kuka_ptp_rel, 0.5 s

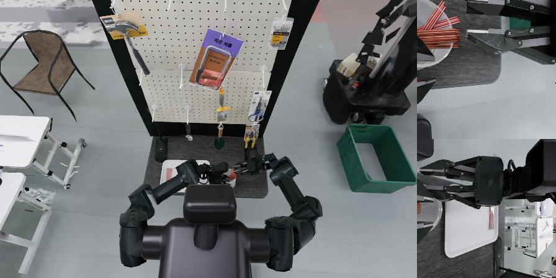R joints -28 -37 41 -68 -20 -5 70, 471 -144 160, 1 87 -49, 100 0 1, 24. L joints -36 18 -64 -81 10 30 -45, 418 -94 107, -2 -70 -71, -100 2 0, 23. Camera -160 -28 1394, 56 3 -83, 3 -100 -2

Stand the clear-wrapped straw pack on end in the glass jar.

R: PTP_REL {A1 5.80, A2 1.85, A3 -7.84, A4 2.55, A5 -15.52, A6 -9.07, A7 7.79}
R: GRIP(24.1)
L: PTP_REL {A1 7.83, A2 13.27, A3 8.68, A4 -23.14, A5 5.51, A6 21.76, A7 11.20}
L: GRIP(45.6)
